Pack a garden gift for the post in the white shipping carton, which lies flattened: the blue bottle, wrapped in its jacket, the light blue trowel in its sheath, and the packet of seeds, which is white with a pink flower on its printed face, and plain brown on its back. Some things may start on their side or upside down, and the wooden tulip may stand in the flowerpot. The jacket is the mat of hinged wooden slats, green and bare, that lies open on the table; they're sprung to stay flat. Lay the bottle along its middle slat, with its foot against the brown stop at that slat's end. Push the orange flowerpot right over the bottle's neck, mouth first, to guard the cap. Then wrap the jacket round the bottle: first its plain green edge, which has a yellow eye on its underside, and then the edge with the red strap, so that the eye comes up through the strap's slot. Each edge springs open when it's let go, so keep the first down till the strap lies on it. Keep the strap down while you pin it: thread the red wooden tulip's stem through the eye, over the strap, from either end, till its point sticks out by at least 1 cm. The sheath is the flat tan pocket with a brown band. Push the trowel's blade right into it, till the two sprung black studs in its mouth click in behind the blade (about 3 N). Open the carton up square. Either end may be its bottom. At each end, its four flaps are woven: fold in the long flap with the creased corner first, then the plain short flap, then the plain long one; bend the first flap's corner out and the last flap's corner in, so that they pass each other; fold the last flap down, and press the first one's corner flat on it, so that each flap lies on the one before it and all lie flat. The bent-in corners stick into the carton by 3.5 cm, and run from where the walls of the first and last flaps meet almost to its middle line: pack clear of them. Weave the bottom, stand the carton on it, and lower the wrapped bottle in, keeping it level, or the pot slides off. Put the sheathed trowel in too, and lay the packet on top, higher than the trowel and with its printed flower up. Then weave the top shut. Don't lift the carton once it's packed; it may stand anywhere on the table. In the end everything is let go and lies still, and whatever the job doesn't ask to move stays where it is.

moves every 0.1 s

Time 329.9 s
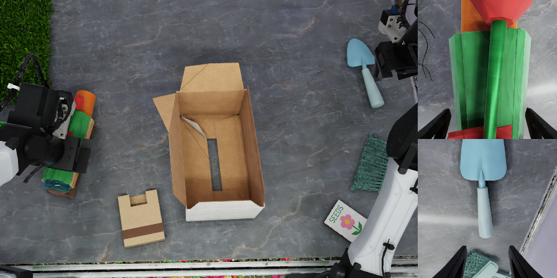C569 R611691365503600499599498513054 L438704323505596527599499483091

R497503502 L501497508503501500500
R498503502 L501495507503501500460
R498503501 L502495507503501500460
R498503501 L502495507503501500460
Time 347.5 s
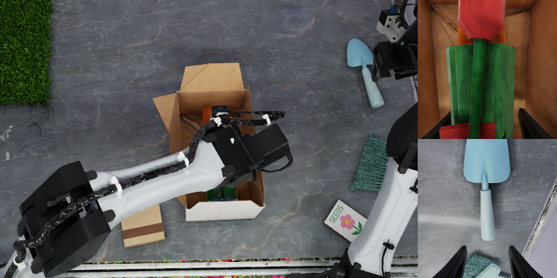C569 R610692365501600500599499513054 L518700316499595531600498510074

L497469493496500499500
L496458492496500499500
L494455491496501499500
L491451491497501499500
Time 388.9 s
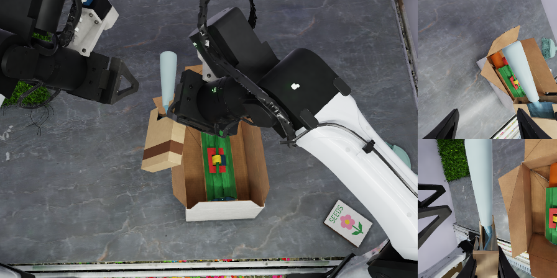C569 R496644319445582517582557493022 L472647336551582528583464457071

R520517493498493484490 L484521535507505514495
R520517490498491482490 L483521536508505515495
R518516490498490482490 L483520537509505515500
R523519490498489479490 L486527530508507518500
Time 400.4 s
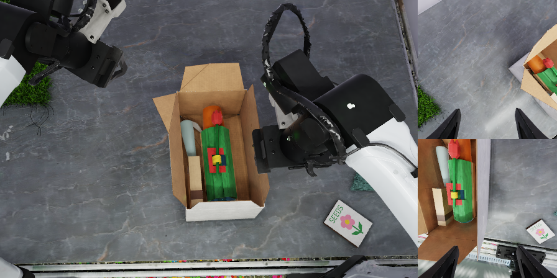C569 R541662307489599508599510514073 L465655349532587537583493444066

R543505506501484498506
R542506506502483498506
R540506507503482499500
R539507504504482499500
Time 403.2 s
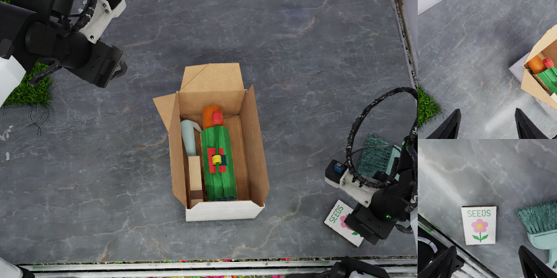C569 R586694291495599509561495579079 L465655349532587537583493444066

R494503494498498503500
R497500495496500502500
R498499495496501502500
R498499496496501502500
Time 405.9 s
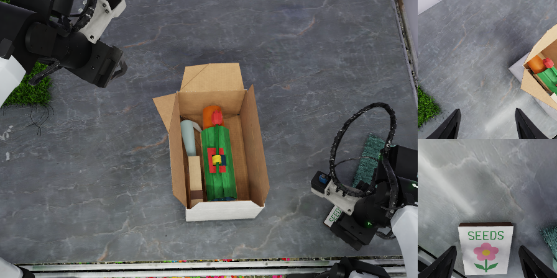C569 R584708289495600507560498580079 L465655349532587537583493444066

R498511499
R498508499
R498505499
R498503499
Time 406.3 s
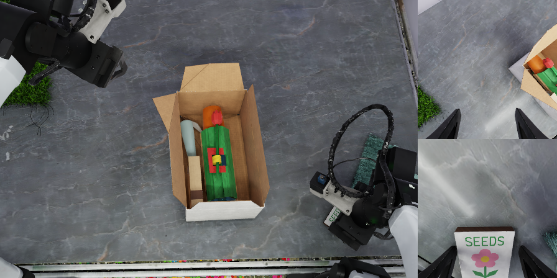C569 R584709290495600507560497580079 L465655349532587537583493444066

R498503498
R497503497
R497503497
R497503496
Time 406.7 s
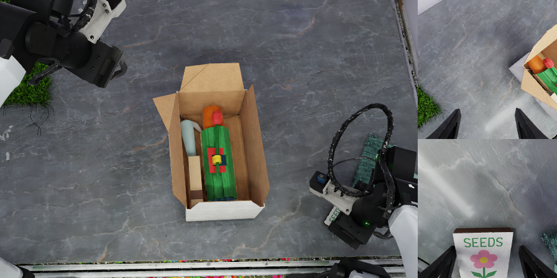C569 R584709290495600508560497580079 L465655349532587537583493444066

R498503496
R498503496498500502500
R498502496
R498502496
R497502496
R497502496
R498502496
R498502496
R498502496
R497502496
R497502496
R497502496
R498502496
R498502496
R498502496
R497502497
R497502497
R497501497
R498501497
R498501497
R498501497
R497501497
R497501497
R497501498
R498501498
R498501498
R498501498499500502494
R497501498499500502494
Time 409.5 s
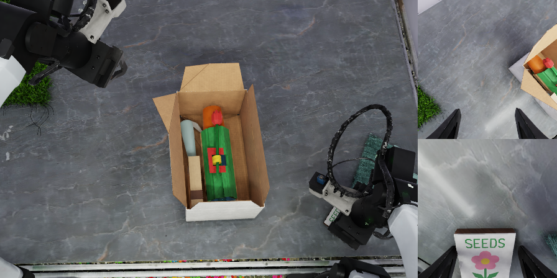C569 R584710290495600507560498580077 L465655349533587537583493444066

R498501498499500502488
R498500498499500502488
R498500498499500502488
R498500498499501501488
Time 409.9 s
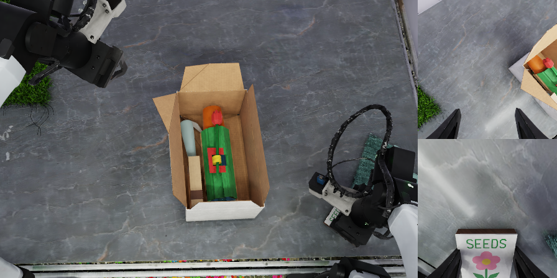C569 R583710290495600507560498580062 L465655349533587537583493444066

R498500498499501501488
R498500498499501501494
R498500498499501501494
R498500498499501501494
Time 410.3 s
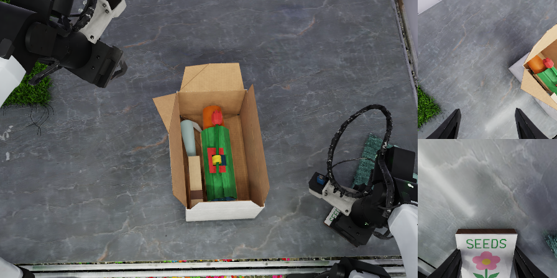C569 R583710290495600507560498580061 L465655349533587537583493444066

R499500498499501501504
R499500498
R499500498
R498500498
R498500498
R498500498
R499500498
R499500498
R499500498
R498500498
R498500498
R498500498
R499481499501501501500
R500462500503501500500
R495448502503501499500
R491443503503500498500
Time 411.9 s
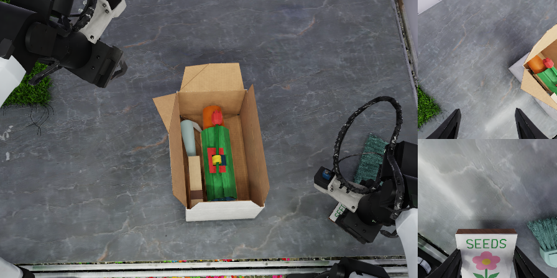C569 R583700291495599511560494580061 L465655349533587537583493444066

R473453500497501500500
R459461499493502501500
R454463507493506500500
R458462515495512499500
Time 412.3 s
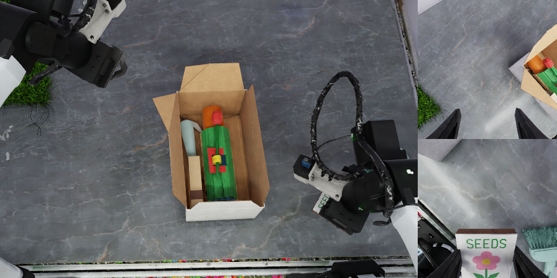C569 R569686293493600506555499584061 L465655349533587537583493444066

R465459527497521497500
R470458535498526497500
R469458539499529497500
R467461538500529496500
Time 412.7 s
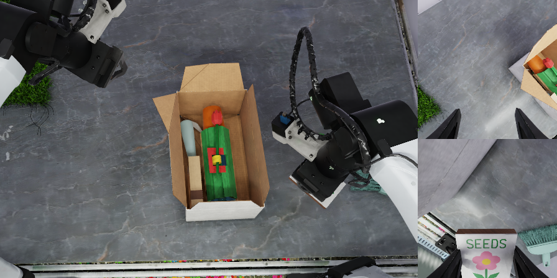C569 R556674305495600503570501572061 L465655349533587537583493444066

R465469530500526496500
R467475523501524496500
R470480518501522497500
R468483515501521497500
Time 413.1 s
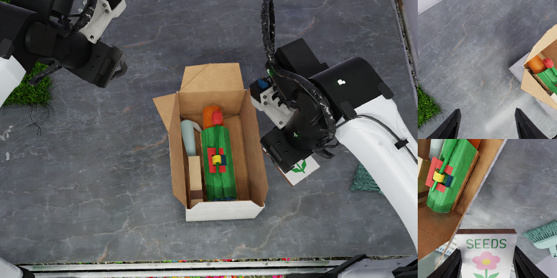C569 R544667312498600502582500557061 L465655349533587537583493444066

R465484515502521497500
R461485514503520498500
R460490509504521499500
R461493503504522498500
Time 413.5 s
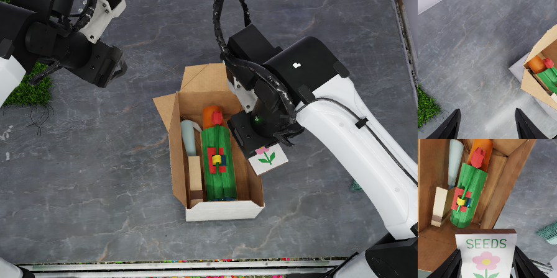C569 R530663315499600503591500542061 L465655349533587537583493444066

R464496500504521498500
R466503496506521499500
R468511492506521500500
R469516490507521500500
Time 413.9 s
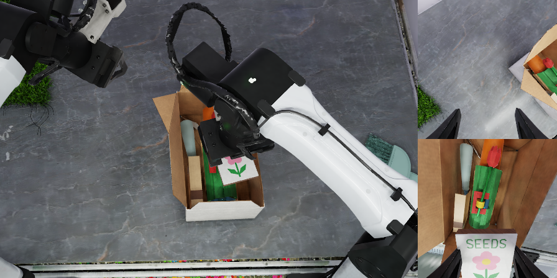C569 R520664311501600503596498528061 L465655349533587537583493444066

R478512497507516501500
R483514499508515503500
R488515499509513505500
R491511500510510505500
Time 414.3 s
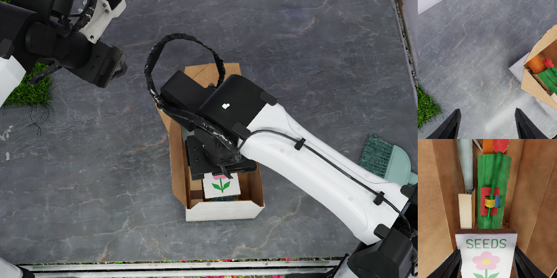C569 R515673305503600503599496514061 L465655349533587537583493444066

R490504504510506506500
R490500511510504507500
R493504511508502506500
R495505510506501504500
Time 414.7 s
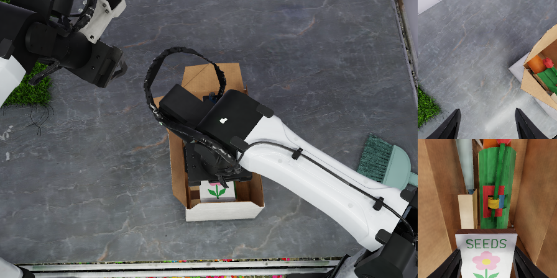C569 R514677304501600505599498510061 L465655349533587537583493444066

R495502510506500504500
R494499509506500504500
R494501508505500502500
R494502507504500501500
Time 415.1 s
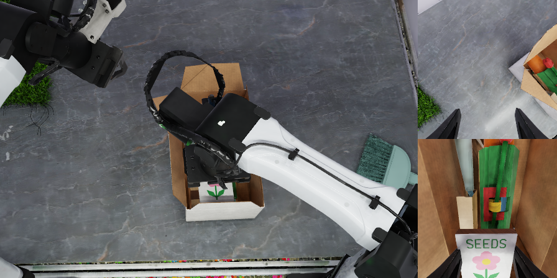C569 R514679305501600505599499510061 L465655349533587537583493444066

R495501507503501501500
R495501507503500501500
R496501506503500500500
R496501506503500500500
R496501507503500500500
R495501507503500501500
R495501507503500501500
R495501507503500501500
R496501507503500501500
R496501507503500500500
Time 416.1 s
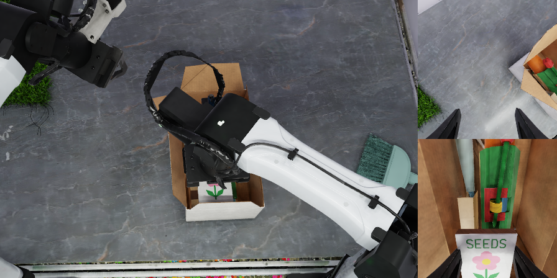C569 R513679305500600505600499510061 L465655349533587537583493444066

R496501506503500500500
R497500506503500500500
R497499506503500500500
R497499506503500500500
R497499506503500500500
R497499506503500501500
R497499506504500501500
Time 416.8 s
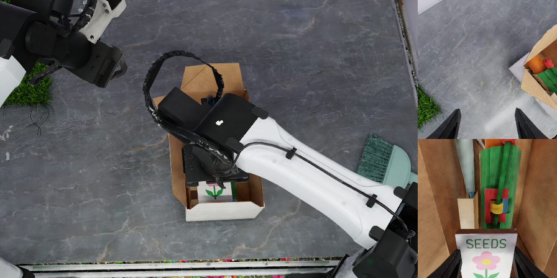C569 R513679305501600505600499510061 L465655349533587537583493444066

R497499505503500501500
R498499505503500500500
R499499504
R499499504
R499499504
R499499504
R499499504
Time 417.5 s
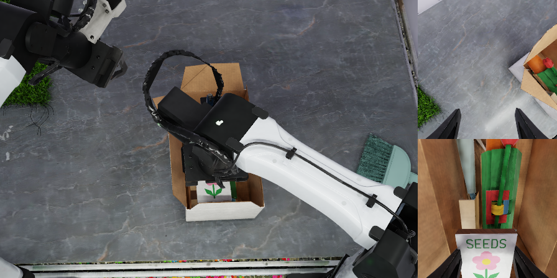C569 R513679306500600506600499510061 L465655349533587537583493444066

R499499504
R499499503
R499499502
R498499501
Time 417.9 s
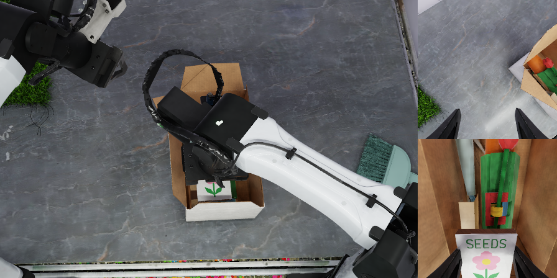C569 R513679306501600508600499510061 L465655349533587537583493444066

hold
hold
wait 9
R500505499
R500510498
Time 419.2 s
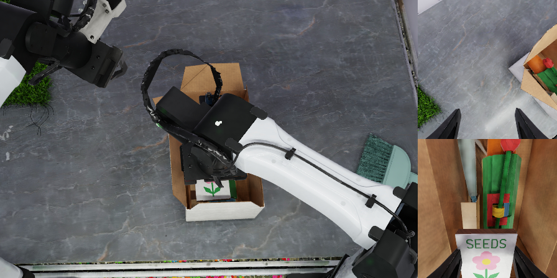C569 R512679306500600508600499510061 L465655349533587537583493444066

R500513497
R502516495
R503514495
R503513496
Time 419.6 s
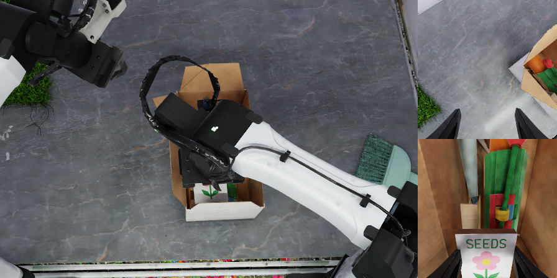C569 R511682306500600508599499510061 L465655349533587537583493444066

R503512496
R503512496
R503510496
R503507497
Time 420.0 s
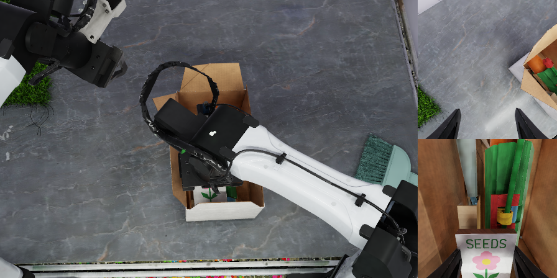C569 R511685305500600508599499510061 L465655349533587537583493444066

R503504497
R504503497
R505503497
R505503497
R505503496
R505503497
R505503497
R505503496
R505503496
R505503496
R505503497
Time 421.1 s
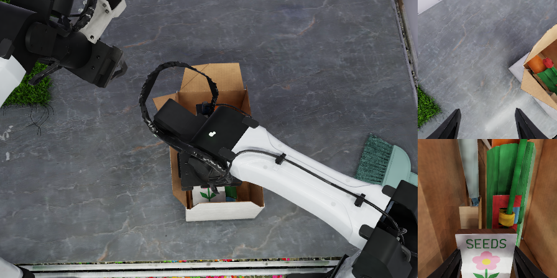C569 R511686306499600509600500510061 L465655349533587537582493444066

R506503497
R505502497
R504502497
R504501498
R504501498
R504501498
R504501498
R504501498
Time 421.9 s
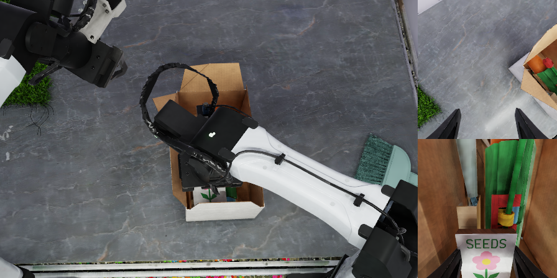C569 R511686305500600508600499510061 L465655349533587537582493444066

R504501498
R503500498
R502499499
R501498499
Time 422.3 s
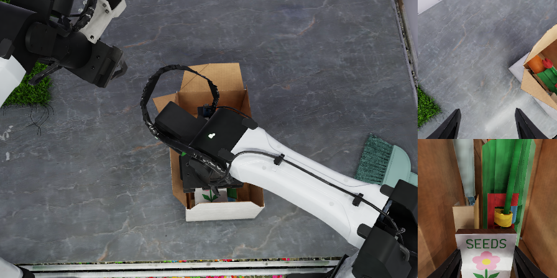C569 R512687305501600508600498510061 L465655349533587537582493444066

R501497499
R501497499
R501497499
R501497499
R501497499
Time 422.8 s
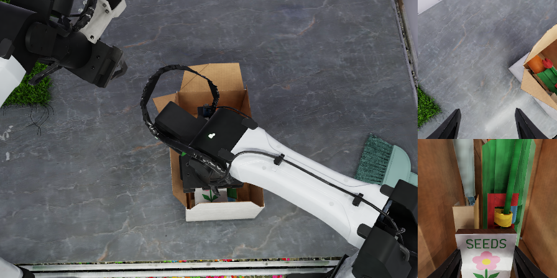C569 R512687305501600508600498510061 L465655349533587537582493444066

R501497499
R501498499
hold
hold
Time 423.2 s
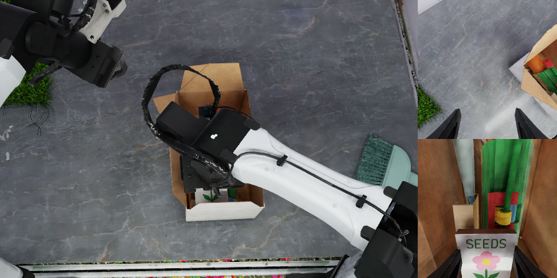C569 R512686305500600508600499510061 L465655349533587537582493444066

R500500500500501500514
R499500500500501500511
R499500500500501500507
hold
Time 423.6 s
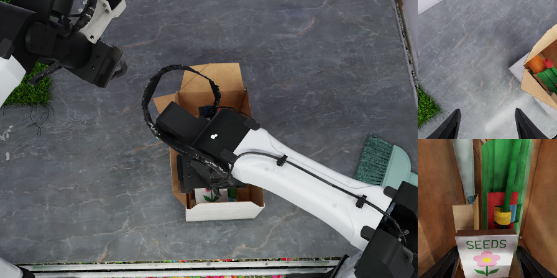C569 R512686305500600508600499509073 L465655349533587537582493444066

hold
hold
R501481501
R503462501
R503451501
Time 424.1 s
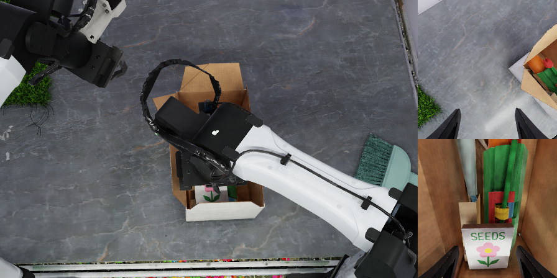C569 R511680306499600510600500509073 L465655349533587537582493444066

R505451499
R509455496498499497500
R511456496498499496500
R508471496498499497500
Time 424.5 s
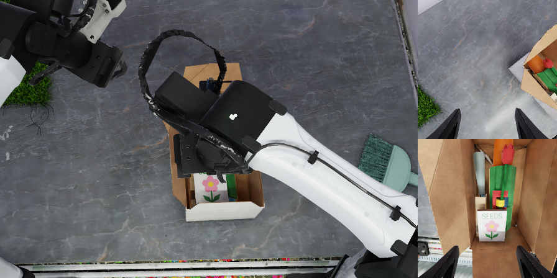C569 R510663306494599513599505509073 L465655349533587537582493444066

R506490495498500497500
R506506495497500496500
R504507497497500497500
R503506498498500497500
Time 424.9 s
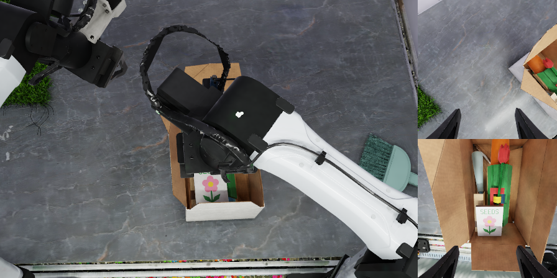C569 R511661305495599512600503509073 L465655349533587537582493444066

R502504499
R501504499
R501504499
R501504499
R501504499
R501504499
R501504499
R501504500
R500504500
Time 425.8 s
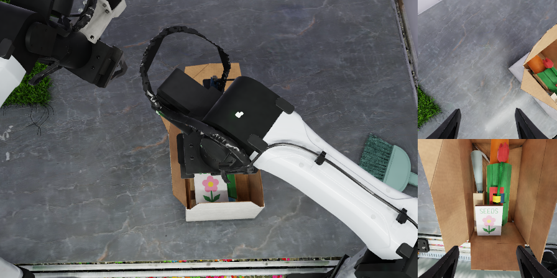C569 R512661305496599512600503509073 L465655349533587537582493444066

R500504500
R486494501506502497494
R473485502513505496494
R459486504516505497488
R457493508517507498488
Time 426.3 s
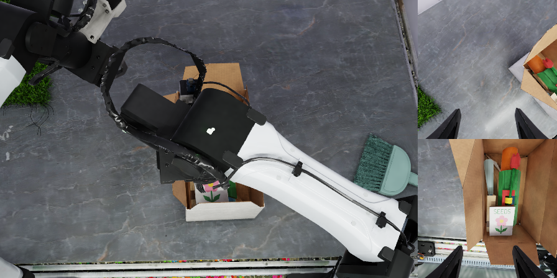C569 R501658303497597522600501509060 L465655349533587537582493444066

R462500510515509497488
R464509513512508499488
R463514514509507501488
R463519515508505502488
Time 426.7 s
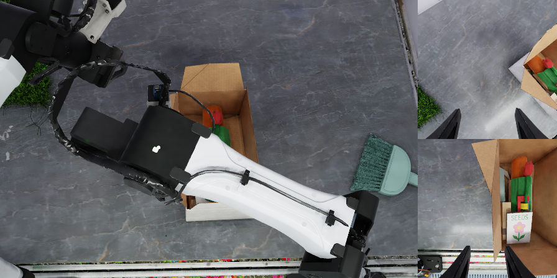C569 R492660304501595531600498505045 L465655349533587537582493444066

R468514514507504503488
R479521514504502504488
R490527515501501505488
R495528516500501505488
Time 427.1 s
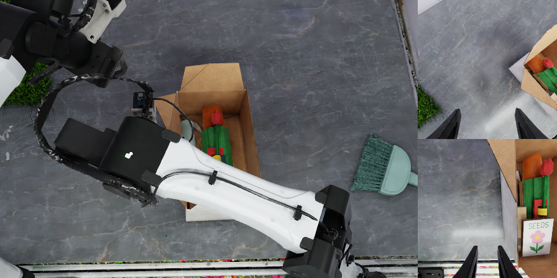C569 R485669306502594533600497503027 L465655349533587537582493444066

R494519516501501507488
R502498516503500509488
R513487513503499509490
R524480510502499507492
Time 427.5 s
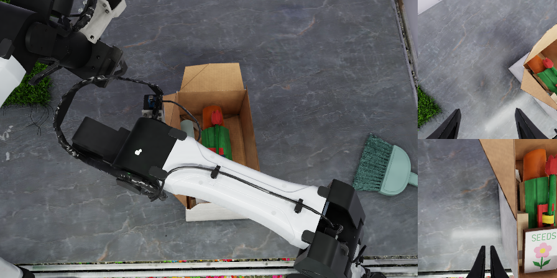C569 R489676309502595532600497501006 L465655349533587537582493444066

R527478510502499507495
R528484509502498505500
R530491508501498503500
R530499508501498502500
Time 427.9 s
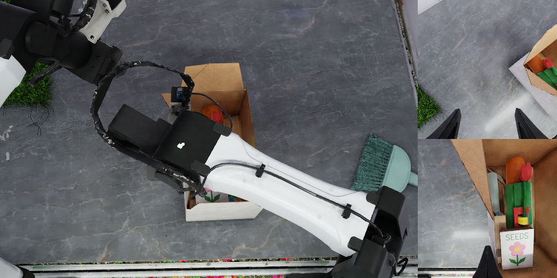C569 R499672311499594533600500501000 L465655349533587537582493444066

R529505508501498502500
R524511508502498502500
R521516508
R516518508
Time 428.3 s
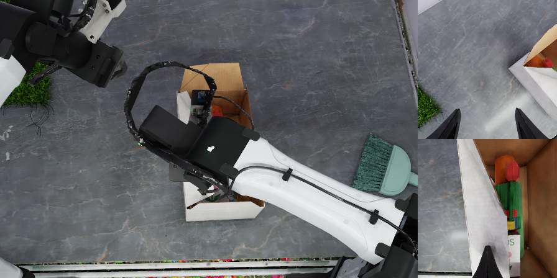C569 R506677311497594533600502502000 L465655349533587537582493444066

R513519507
R510492500502500500500
R507465494504501499500
R510445483504501500500
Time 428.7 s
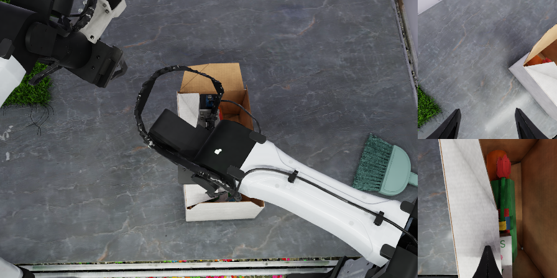C569 R510679311500595533600500502000 L465655349533587537582493444066

R513435475504501501500
R521446466
R528461464
R528474466500502497500
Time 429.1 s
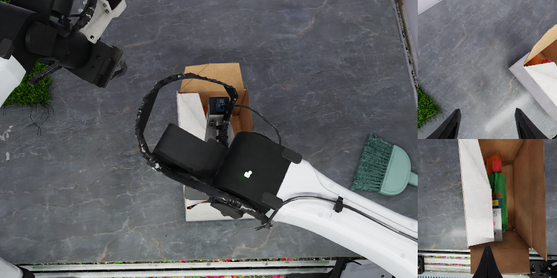C569 R513661300497593536600502503000 L465655349533587537582493444066

R528484467500503497500
R528490466500503497500
R530495464500503496500
R528506464501503498500
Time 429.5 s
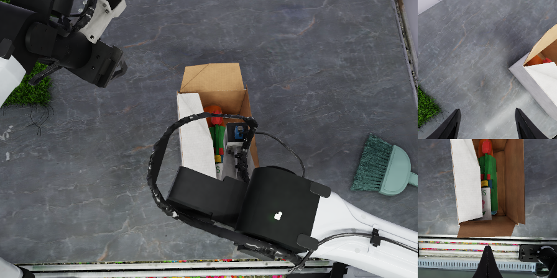C569 R520658288498594535600500504000 L465655349533587537582493444066

R523515466502503502500
R516515477502504503500
R506521492500504504500
R499529504498504504500
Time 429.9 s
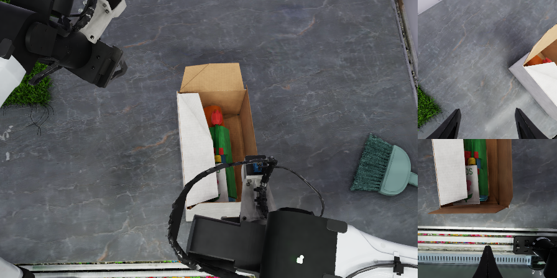C569 R526664279500594534600499504000 L465655349533587537582493444066

R496527506498502503500
R493520507499501504500
R490512508500500506500
R488506519500500505500
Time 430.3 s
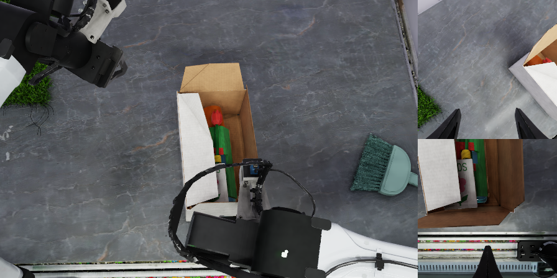C569 R526672281500594533600499501000 L465655349533587537582493444066

R485499529500499504500
R486495535501499503500
R485495536501497503500
R491505533500496501500
